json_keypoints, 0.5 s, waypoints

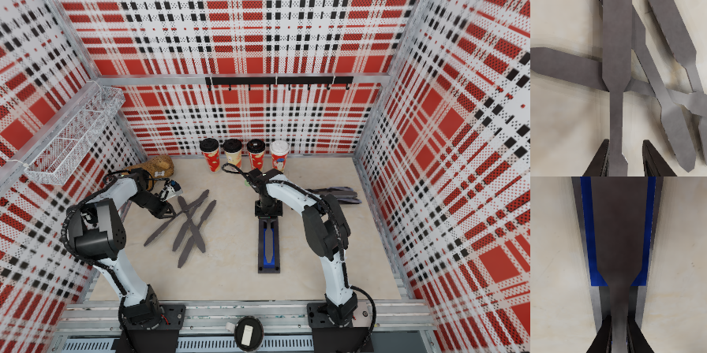R 320 -82 81, -1 -1 -100, -1 -100 1, 14. L 362 320 68, 11 -37 -92, -68 -71 20, 29. Camera -131 -67 883, 64 0 -76, -1 -100 -1
{"right": {"points": [321.3, -80.6, 201.0, 319.8, -64.7, 80.9, 319.4, -98.3, 81.2]}, "left": {"points": [348.1, 364.8, 178.8, 345.2, 303.0, 73.1, 378.4, 337.6, 63.3]}}

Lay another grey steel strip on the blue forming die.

{"right": {"points": [333.3, -108.3, 246.0, 332.7, -98.7, 125.9, 329.1, -118.4, 126.1]}, "left": {"points": [352.7, 366.8, 147.1, 350.3, 304.6, 41.7, 383.3, 338.7, 32.0]}}
